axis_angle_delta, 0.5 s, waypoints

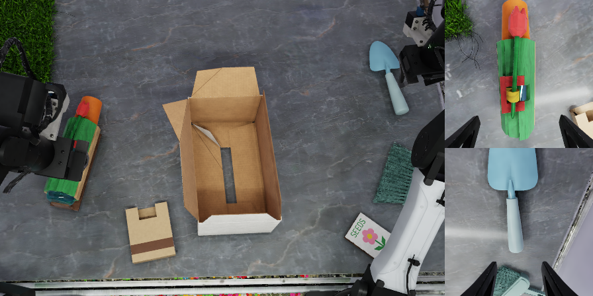R 440 -450 92, -2 -4 -100, 11 -99 4, 54. L 265 244 121, 29 -6 -96, -20 -98 1, 91. Camera 0 -2 850, 36 -6 -93, -2 -100 5

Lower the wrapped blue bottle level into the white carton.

right position: 0.4 0.6 -0.3; rotation: 0.94 -0.33 0.00 2.1; gripper: 5.4
left position: 1.2 0.3 -5.0; rotation: -0.35 0.87 -0.35 1.2; gripper: 9.1
